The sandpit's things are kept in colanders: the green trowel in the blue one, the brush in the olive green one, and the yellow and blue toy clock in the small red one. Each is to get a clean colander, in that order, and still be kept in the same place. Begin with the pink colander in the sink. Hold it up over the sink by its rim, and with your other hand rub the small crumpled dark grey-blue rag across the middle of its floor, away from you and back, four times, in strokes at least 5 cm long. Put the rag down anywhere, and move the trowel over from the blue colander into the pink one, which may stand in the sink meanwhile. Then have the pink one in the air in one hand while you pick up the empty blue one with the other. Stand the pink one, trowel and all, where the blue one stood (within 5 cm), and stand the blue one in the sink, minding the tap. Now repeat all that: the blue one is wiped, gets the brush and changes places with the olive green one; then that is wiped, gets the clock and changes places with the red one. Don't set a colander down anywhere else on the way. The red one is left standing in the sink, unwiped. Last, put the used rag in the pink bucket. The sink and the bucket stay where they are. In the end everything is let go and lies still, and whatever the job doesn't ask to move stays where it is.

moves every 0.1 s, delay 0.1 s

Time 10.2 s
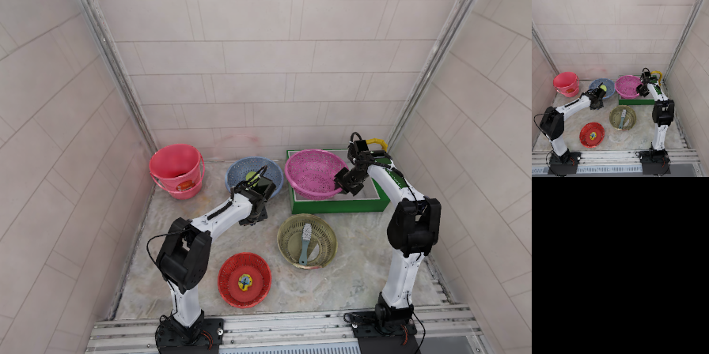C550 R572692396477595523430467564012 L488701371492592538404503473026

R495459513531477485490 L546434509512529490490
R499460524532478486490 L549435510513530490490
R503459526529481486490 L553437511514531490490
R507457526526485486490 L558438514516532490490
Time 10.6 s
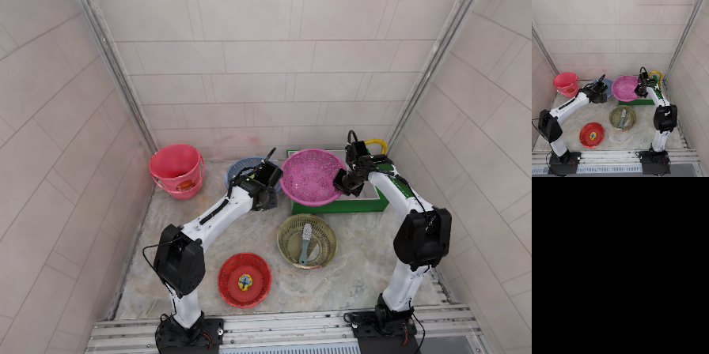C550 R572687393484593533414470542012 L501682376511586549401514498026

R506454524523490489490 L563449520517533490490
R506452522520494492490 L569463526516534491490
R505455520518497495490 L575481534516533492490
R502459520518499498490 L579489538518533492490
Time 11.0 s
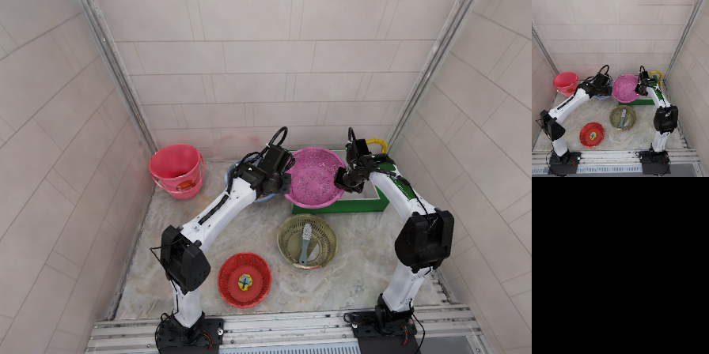C550 R573684394489592537408477530012 L517664384533575557406521528026

R498463521518499501490 L577497538519531492490
R497464522518500502490 L574500538519528491490
R497464522518500502490 L563507535517523492490
R497464522518500502490 L554513532515518492490
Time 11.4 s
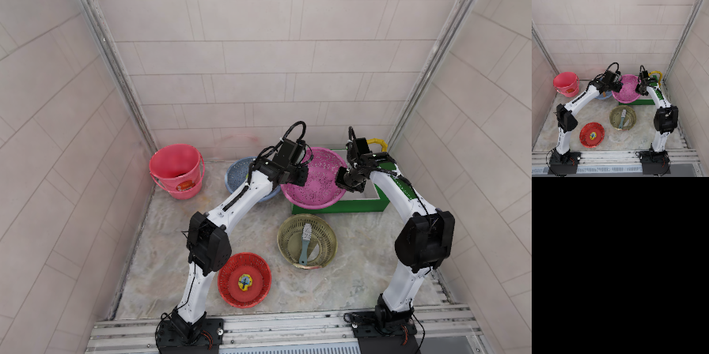C550 R574683394491592537407479529012 L536668397550566556416519552026

R497465521517500502490 L541517525511513494490
R496466520517500503490 L533516522509510494490
R492470520515500506490 L526510517507507494490
R489473519514499507490 L522504514507506494490
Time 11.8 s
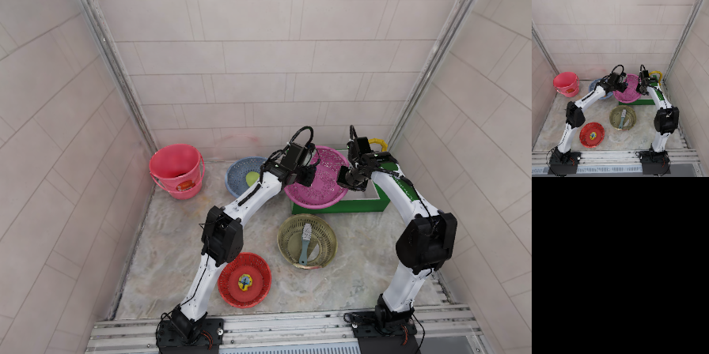C550 R576680395495591540406482529012 L544678405555563555421517559026

R489479518512499507490 L518497510506506494490
R490487515508499506490 L516493508506506494490
R492493511505499505490 L514492506506505495490
R494497507503499504490 L513493504505505495490
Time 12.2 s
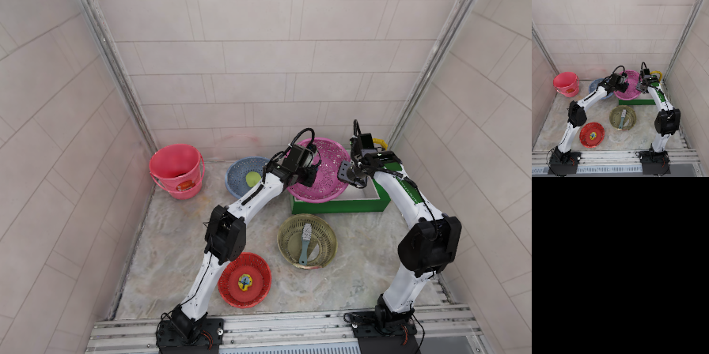C550 R575675398492587549406477527012 L546679406556562555422517560026

R496501504 L512494504505505496490
R498503501 L511495504504505496490
R500504500 L510497503504504497490
R501505499 L507498502503503498490
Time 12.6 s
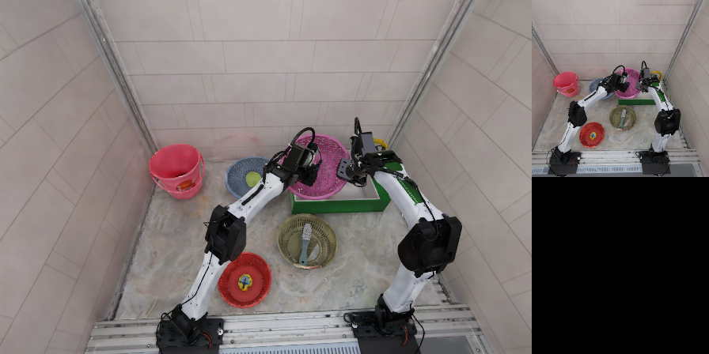C550 R573673400489585551407473525012 L548678407559559555424517563026

R501505498 L504498501
R501505498
R501505499
R501505498
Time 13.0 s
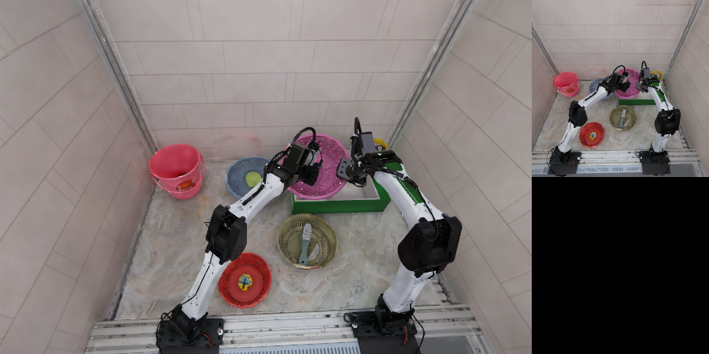C550 R573673400489585552407473525012 L549678408561556555426517565026

R501504498
R501504499
R501504499
R501504499
R501504499
R501503499
R501502499
R501502499
R501502499
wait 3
R500499505 L506520495494502501490
R500497511 L512539491489505502490
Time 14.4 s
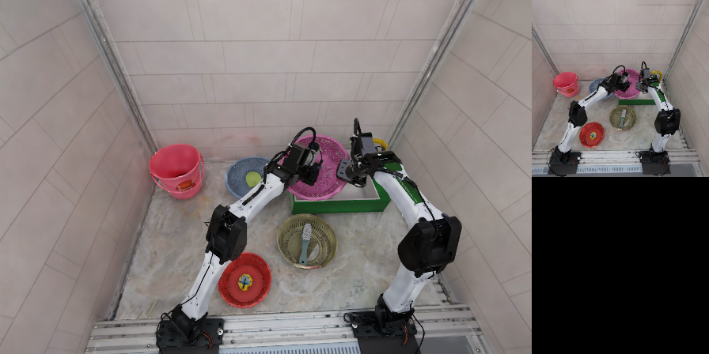C550 R573674399489586551407473525012 L550678408561556555426517565026

R498488521 L515555478483507503490
R496477529 L516563465479508503490
R496475518 L512543475487505501490
R496479503503501501490 L508526490497502500490
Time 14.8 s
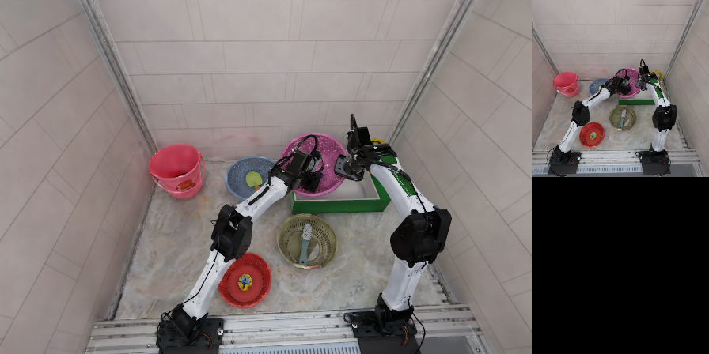C550 R573675404490588546406477525012 L553689406562562547428523565026

R496476493508502503490 L506513510509498500490
R496477486509502504490 L504500528520494499490
R495480479509502505490 L501491543529491499490
R494482475509500504490 L497483555535488498490
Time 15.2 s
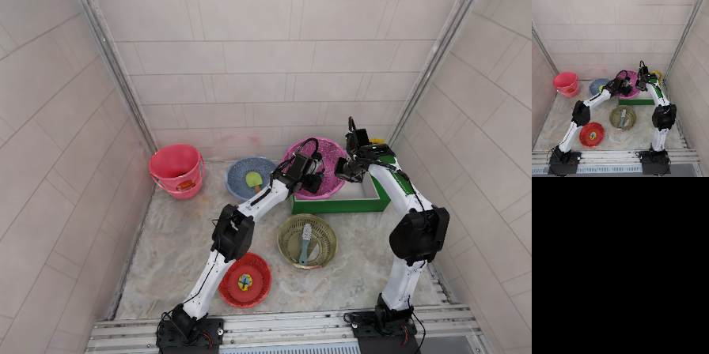C550 R574677401493590544406479528012 L555690409563557553428519566026

R493485482509499504490 L496486550532489499490
R492487489508498504490 L494492541526490500490
R491484503508498504490 L493501521512494501490
R491481511509498504490 L493506504501498502490
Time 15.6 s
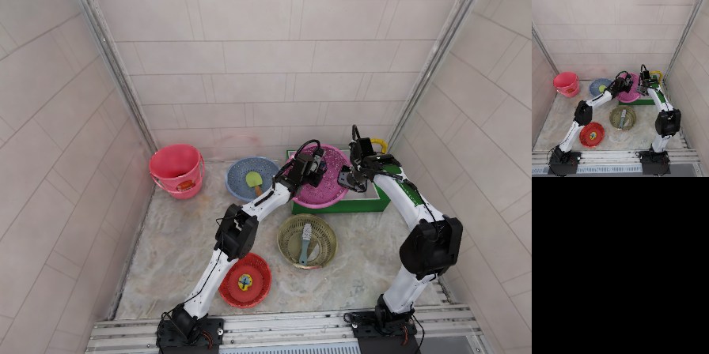C550 R576679393494590544407479530012 L557685420560538570423502564026

R491476521509498504490 L493515482486502503490
R492473530509497503490 L495525464475506504490
R491469538509498503490 L495533447465509506490
R492465542510498504490 L496535435460512506490
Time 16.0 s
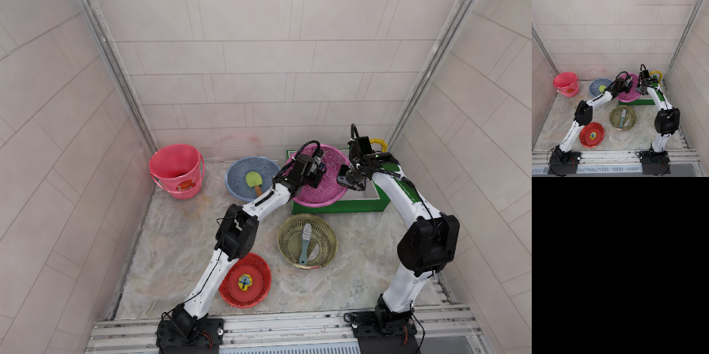C550 R575679396494590543407480530012 L556688418560544567424506565026

R491463534510498504490 L495532440463511506490
R491462527510498505490 L496529446467510505490
R490465513510498505490 L496520466480505504490
R490468505510498506490 L496514482491502503490
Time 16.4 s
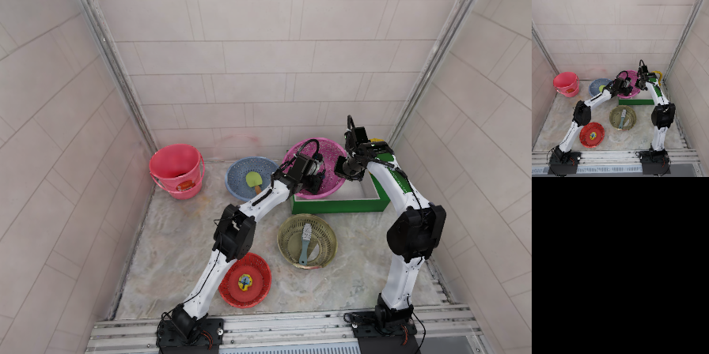C550 R574677403495591542406481529012 L556692407564559550429521567026

R490472498512499506490 L495504504505498502490
R491475489512499506490 L494495523516494501490
R492477481512499506490 L493484539526491499490
R491476476511498506490 L493472553535487498490
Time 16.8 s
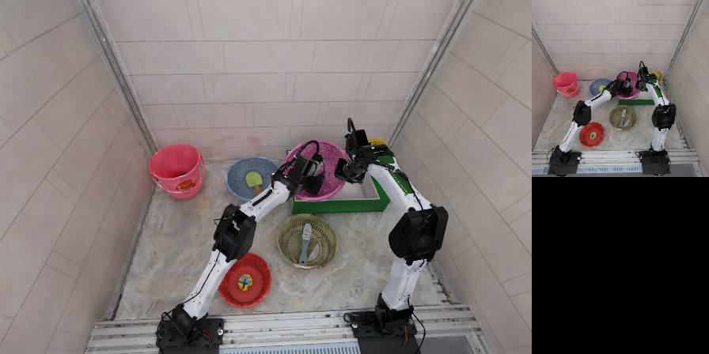C550 R575679401495591542406481530012 L556693409564557552428519567026

R490479483510498506490 L494475549532488498490
R490485490509498505490 L493484542527490499490
R489487503508497504490 L493498521512494501490
R490485510508497504490 L493505505501498501490
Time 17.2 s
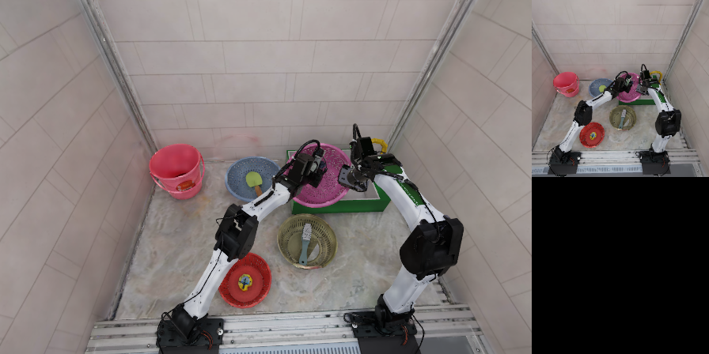C550 R576678394494589545407479530012 L556686420560538570423502564026

R490478521508497504490 L494513482487502502490
R490474531508497504490 L496522464476506504490
R490470539509497504490 L496530447466509505490
R491465542510497504490 L497534435459512506490
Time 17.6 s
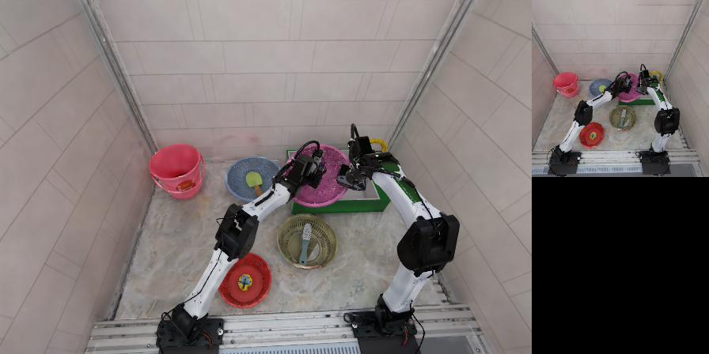C550 R575679396494590543407480530012 L556688418560544567424505564026

R491463533510497505490 L496531440463511505490
R490463526510498505490 L497528445467510505490
R489466513510498505490 L496520464480506504490
R488468504510498506490 L496513481491502503490
